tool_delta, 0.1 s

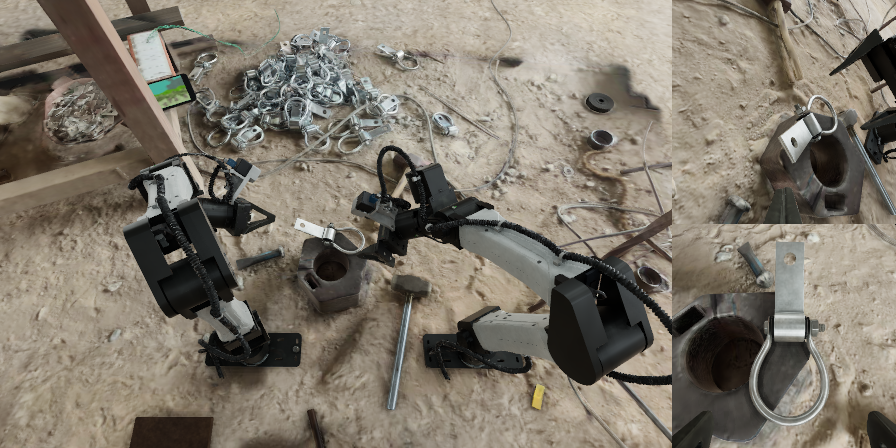R 58 695 394, -74 65 16, 21 -1 98, 94. L -148 664 419, 83 51 23, 53 -58 -62, 0. Camera 816, -1 86 52, 100 1 0

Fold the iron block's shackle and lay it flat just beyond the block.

R502500501500500500500 L500502500499500499500
